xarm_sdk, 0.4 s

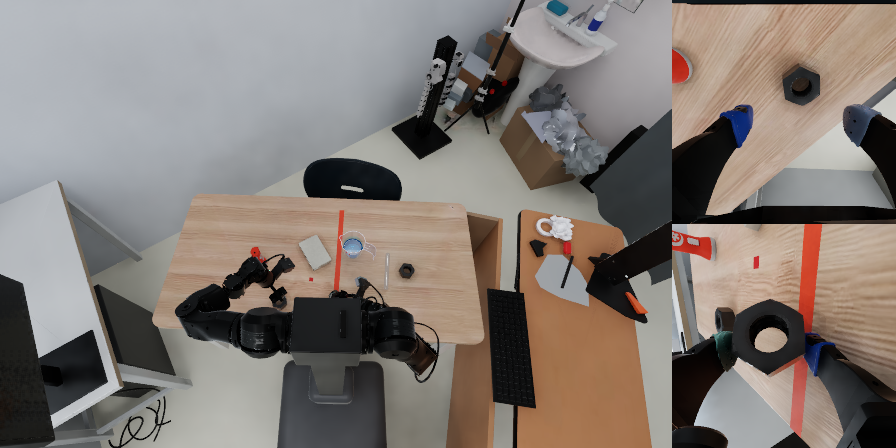R 202 -15 47, 39 72 -57, 1 -62 -78, 51. L 216 203 122, 2 -13 -99, -78 -62 6, 76. Camera -163 -38 1292, 47 3 -88, 2 -100 -2
right.set_servo_cartesian([201.8, -15.2, 47.5, -126.0, -14.5, -17.9])
right.set_gripper_position(458)
left.set_servo_cartesian([216.0, 202.7, 122.5, 176.4, -6.7, -51.1])
left.set_gripper_position(678)

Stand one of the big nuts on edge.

right.set_servo_cartesian([200.0, -40.2, 53.3, -125.9, -1.9, -30.2])
right.set_gripper_position(92)
left.set_servo_cartesian([215.8, 202.5, 122.3, 176.4, -6.6, -51.1])
left.set_gripper_position(686)
